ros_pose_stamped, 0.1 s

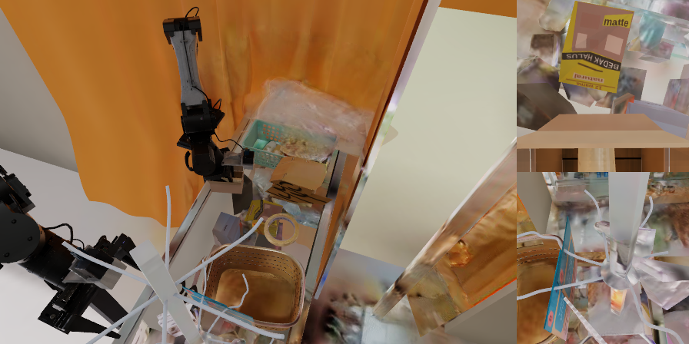R 278 -349 311, 83 3 -55, 3 -100 -1, 95. L 208 114 32, 38 13 -91, 28 -96 -2, 23. Camera 519 -435 820, -24 60 -77, 93 37 0
right_pose: {position: {x: 0.2783, y: -0.3488, z: 0.3109}, orientation: {x: -0.881, y: -0.009, z: -0.473, w: 0.012}}
right_gripper: {position: 0.0946}
left_pose: {position: {x: 0.2079, y: 0.1141, z: 0.0318}, orientation: {x: -0.969, y: -0.137, z: -0.203, w: 0.037}}
left_gripper: {position: 0.0232}

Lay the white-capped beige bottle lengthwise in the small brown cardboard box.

right_pose: {position: {x: 0.2783, y: -0.3488, z: 0.3110}, orientation: {x: -0.881, y: -0.010, z: -0.473, w: 0.012}}
left_pose: {position: {x: 0.2086, y: 0.1169, z: 0.0546}, orientation: {x: -0.972, y: -0.136, z: -0.190, w: 0.040}}
left_gripper: {position: 0.0245}
